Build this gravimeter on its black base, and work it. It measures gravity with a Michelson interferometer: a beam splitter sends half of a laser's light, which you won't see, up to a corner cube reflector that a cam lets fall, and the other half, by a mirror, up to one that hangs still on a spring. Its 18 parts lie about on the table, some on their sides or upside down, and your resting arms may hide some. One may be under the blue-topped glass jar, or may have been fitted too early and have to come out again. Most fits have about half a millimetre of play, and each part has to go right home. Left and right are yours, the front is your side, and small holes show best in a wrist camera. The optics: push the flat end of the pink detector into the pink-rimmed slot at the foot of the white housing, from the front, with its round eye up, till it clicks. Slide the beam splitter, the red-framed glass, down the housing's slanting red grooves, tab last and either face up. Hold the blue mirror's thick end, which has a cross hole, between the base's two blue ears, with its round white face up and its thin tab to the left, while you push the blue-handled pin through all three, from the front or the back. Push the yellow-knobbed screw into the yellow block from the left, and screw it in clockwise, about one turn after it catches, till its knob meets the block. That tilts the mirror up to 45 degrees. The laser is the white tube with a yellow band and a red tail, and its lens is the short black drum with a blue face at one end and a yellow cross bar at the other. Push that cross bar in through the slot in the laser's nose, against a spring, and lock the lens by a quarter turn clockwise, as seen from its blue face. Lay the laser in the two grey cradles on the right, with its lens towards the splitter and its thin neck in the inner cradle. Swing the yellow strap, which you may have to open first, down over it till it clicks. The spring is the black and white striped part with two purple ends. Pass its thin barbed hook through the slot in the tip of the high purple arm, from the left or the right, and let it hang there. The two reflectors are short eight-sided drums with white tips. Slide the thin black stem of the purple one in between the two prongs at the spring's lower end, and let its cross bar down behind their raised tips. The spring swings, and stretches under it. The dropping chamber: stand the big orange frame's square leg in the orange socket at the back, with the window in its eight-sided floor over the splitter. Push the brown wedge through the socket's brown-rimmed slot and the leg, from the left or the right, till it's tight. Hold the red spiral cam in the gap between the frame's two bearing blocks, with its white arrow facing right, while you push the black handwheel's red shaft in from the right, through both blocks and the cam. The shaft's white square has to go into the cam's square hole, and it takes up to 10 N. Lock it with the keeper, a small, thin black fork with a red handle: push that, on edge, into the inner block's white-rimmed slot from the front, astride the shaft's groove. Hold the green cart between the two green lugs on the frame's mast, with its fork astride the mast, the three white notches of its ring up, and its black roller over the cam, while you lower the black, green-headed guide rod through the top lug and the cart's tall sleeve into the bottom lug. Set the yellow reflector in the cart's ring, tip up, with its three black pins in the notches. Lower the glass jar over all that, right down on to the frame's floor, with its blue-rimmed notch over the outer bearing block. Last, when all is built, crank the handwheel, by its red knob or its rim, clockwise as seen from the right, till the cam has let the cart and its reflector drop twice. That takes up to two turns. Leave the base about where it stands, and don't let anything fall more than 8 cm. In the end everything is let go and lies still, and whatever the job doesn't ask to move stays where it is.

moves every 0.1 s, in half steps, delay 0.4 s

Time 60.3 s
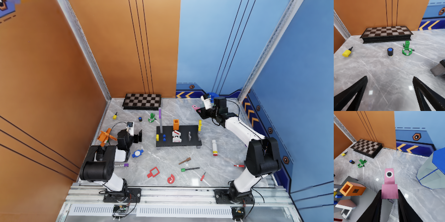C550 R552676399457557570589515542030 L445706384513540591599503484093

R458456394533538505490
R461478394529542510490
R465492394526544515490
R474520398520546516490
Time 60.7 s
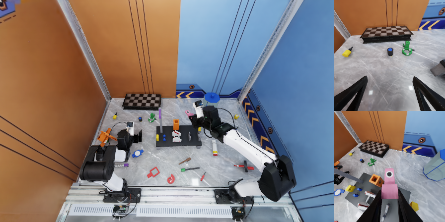C550 R536668379463553576592509539030 L445706384513540591599503484093

R484542402513550516490
R495568422507552512490
R499592434501554503490
R514600461497554493490
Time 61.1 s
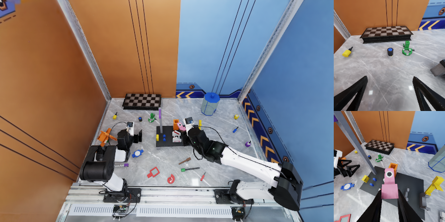C550 R522673357467547582594505535030 L445706384513540591599503484093

R521586480498552489490
R517544511506542494490
R508516527511532498490
R512506539514522500490
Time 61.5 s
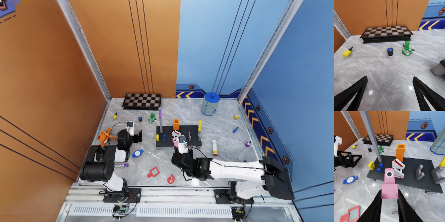C550 R514689340479550584598505521030 L445706384513540591599503484093

R509504547514514500490
R508490542515512503490
R511484541515512503490
R511482541515512503490
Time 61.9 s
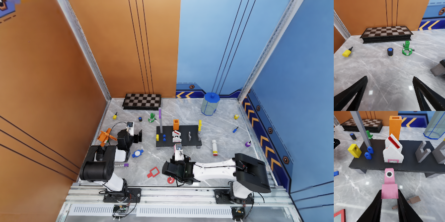C550 R515704338496556583600498506030 L445706384513540591599503484093

R511482541515512503490
R511482541515514503490
R511482541515514503490
R514478541515514503490
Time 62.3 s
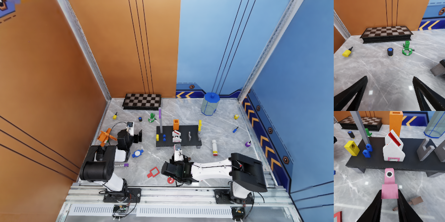C550 R514706338496556583600498506030 L445706384513540591599503484093

R514476541515514503490
R514476541515514503490
R513476528512512503490
R510478514511510502490
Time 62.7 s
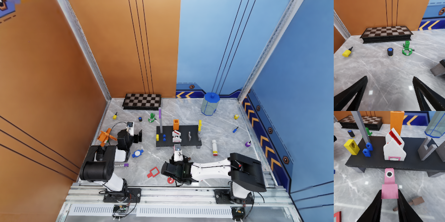C550 R514707338496556583600498507030 L445706384513540591599503484093

R509480504509508501490
R509482494507506500490
R509482494507506500490
R511482491507504497490
R509482487505502496490
R508482484505502496490
R511480488505502496490
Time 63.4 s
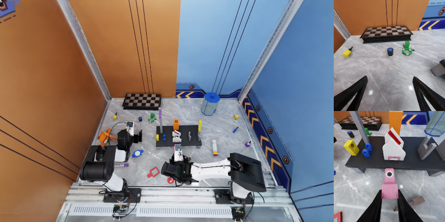C550 R514707338496557582600500505029 L445706384513540591599503484093

R509480490505502496490
R508480488
R507478486504500498490
R506478487
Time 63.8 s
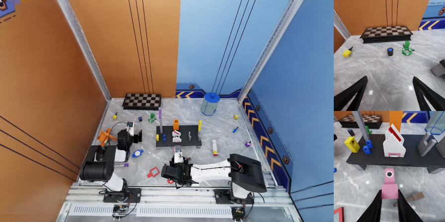C550 R514708336496557582600499506029 L445706384513540591599503484093

R508476496
R507474500506502499490
R508472503507504500490
R508472503507504500490
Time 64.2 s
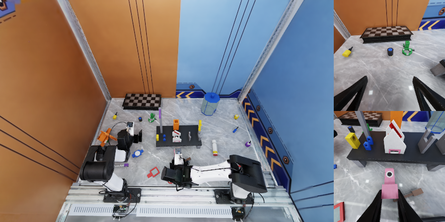C550 R514708333495558581600498507029 L445706384513540591599503484093

R508472503507504500490
R504470505507502500490
R501472506509502501490
R498478506509502501490
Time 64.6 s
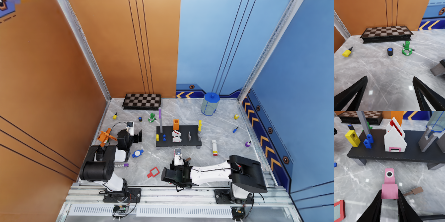C550 R514709332495559580600498507029 L445706384513540591599503484093

R499488504507502500490
R501496503
hold
hold
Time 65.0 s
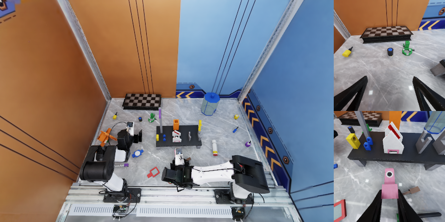C550 R515706332496558581600498507029 L445706384513540591599503484093

hold
hold
hold
R505492513504508501490
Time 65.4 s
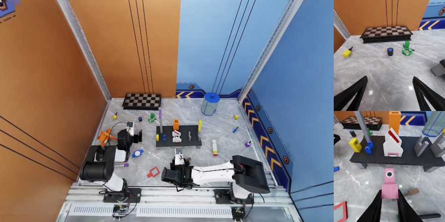C550 R515705333496556583600498506029 L445706384513540591599503484093

R510480524509516501490
R510482536509514501490
R510494538507510500490
R515510539503508495490
R509516533502504494490
R505520525502500494490
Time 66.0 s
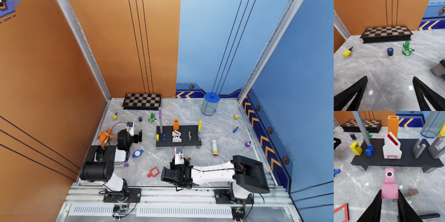C550 R514702334497554584600500503029 L445706384513540591599503484093

R503524524500498493490
R504526522500498493490
R507530522498500492490
R508532517498498492490
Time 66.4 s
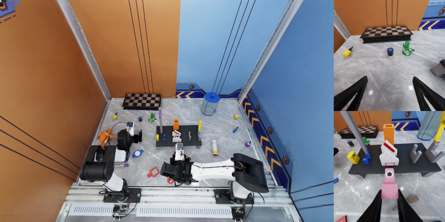C550 R515701339500552585600502498029 L445706384513540591599503484093

R508528513497498493490
R509526508497498493490
R508524506497498493490
R508524503496498492490
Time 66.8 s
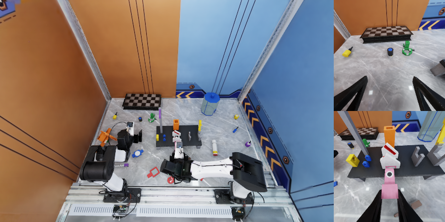C550 R515701342500551586600502498029 L445706384513540591599503484093

R509526504496500492490
R509526504494500494490
R509524501494500494490
R506516499
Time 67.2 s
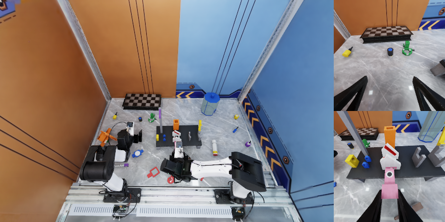C550 R515701343500550587600502499029 L445706384513540591599503484093

R498508499
R497504498
R498504499
hold
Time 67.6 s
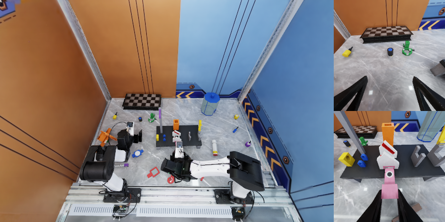C550 R516704343502551586600499498029 L445706384513540591599503484093

hold
hold
R499500502
R499502504502500501490
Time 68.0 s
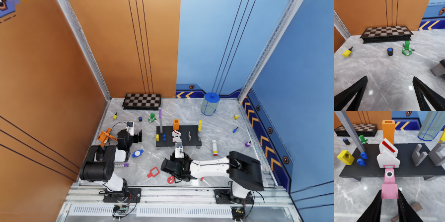C550 R516704343502552585600499499029 L445706384513540591599503484093

R498502506
R500504507504500501490
R499502504
hold
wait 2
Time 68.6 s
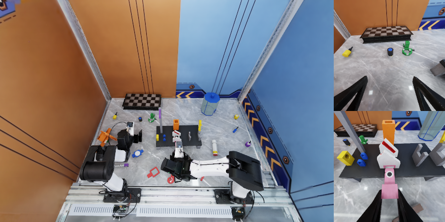C550 R516705344501552586600500499029 L445706384513540591599503484093

hold
R504502501
R504502501
hold
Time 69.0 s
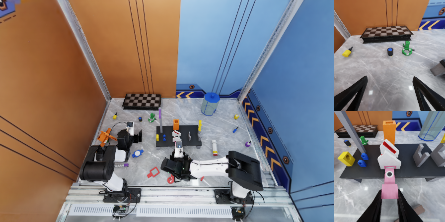C550 R515705344501551586600500499029 L445706384513540591599503484093

hold
hold
hold
hold
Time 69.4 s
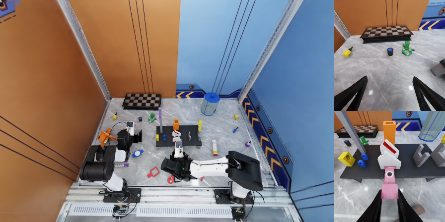C550 R515705344501551586600500499029 L445706384513540591599503484093

R502502501
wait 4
R501500503
R502500504
R502500504
R501500503
hold
hold
R499500502
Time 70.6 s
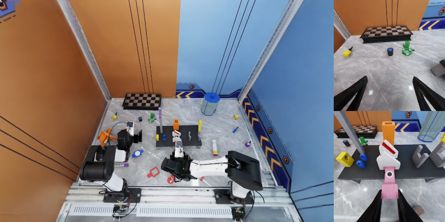C550 R516705345502550587600499498030 L445706384513540591599503484093

R498500503
R498500506
R499500509
R498500513
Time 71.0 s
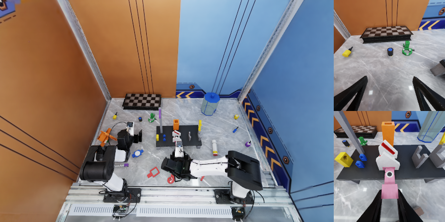C550 R516705345502550587600499498030 L445706384513540591599503484093

R499500516
R500500514
R500502517
R500502517
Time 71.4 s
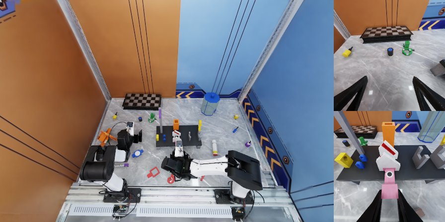C550 R516705346502550587600499499030 L445706384513540591599503484093

R500502517
R500502517
R499502519
R500502517
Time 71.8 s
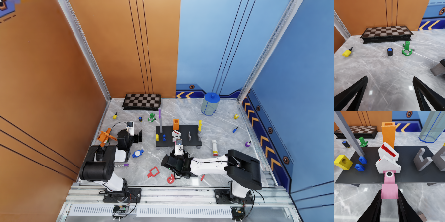C550 R516705348501550586600500499030 L445706384513540591599503484093

R499502519
R501502520
R499502519
R501502520
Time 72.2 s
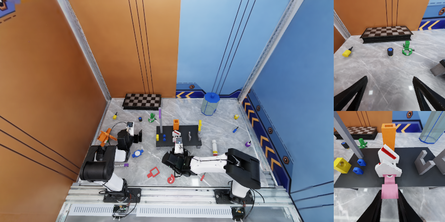C550 R516705351501550586600500499030 L445706384513540591599503484093

R500502522
R500502522
R500502522
R500500500500500500490
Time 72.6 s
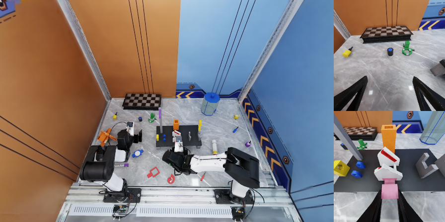C550 R516705353501550587600500499030 L445706384513540591599503484093

R500500500
hold
hold
R502496504502502501490
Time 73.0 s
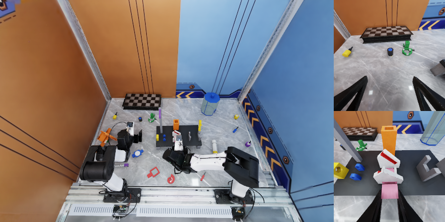C550 R516705355500550587600500500030 L445706384513540591599503484093

R504492508503504502490
R505488511505506503490
R506484516507508504490
R508480520508510506490
R508480520508510506490
R509476526510510507490
R511474529512512508490
R511472534513512506490
R513468535513514506490
R515466539514514507490
R516464537514516507490
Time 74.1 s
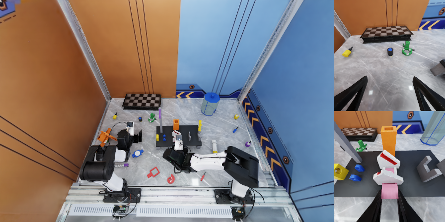C550 R516705355500550587600501499030 L445706384513540591599503484093

R514466536514516507490
R514466536514516507490
R514466536514516507490
R514464536514516507490
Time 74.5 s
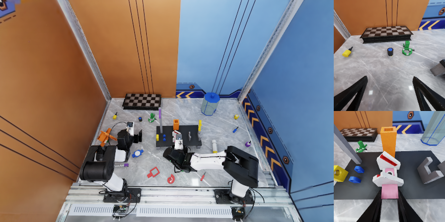C550 R516705356500550587600501500030 L445706384513540591599503484093

R512468532513514506490
R510472528511512505490
R508476524509510504490
R505480521508508503490
R504484515508506503490
R502488511506504502490
R502490508504504501490
R499494504503502499490
R497498501501500498490
R497502498499498497490
R497502498
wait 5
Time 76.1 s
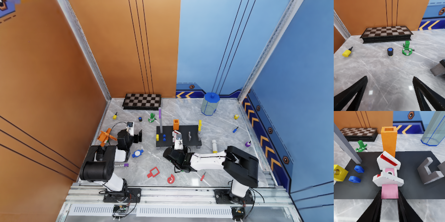C550 R516705356500550587600500500030 L445706384513540591599503484093

hold
R498500499500500500514 L512538465472510513472
R498500499500500500509 L525578430446522526472
R500500500500500500507 L541572400437532530485
R497492501 L551554385437536530500
R496480481 L553526374445536521500
R498470460 L555508368451536515500
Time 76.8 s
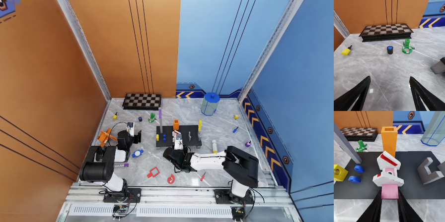C550 R516705356500550587600499500035 L446709382514545588598504483074

R517466439494498491500 L553506360456534511500
R538464426488496482500 L554508356457534507500
R569452430483494474500 L552512354459532506500
R590446435480490469500 L547514355461532505500
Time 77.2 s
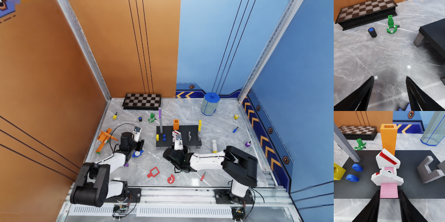C550 R516706355501550586600498500038 L454712367522566572593509464066

R612440445473488472500 L545516359462532506500
R626442452466486472500 L538516364466532508500
R633446471463488480500 L536516375469534513500
R633448489458492486500 L533514387476536515500
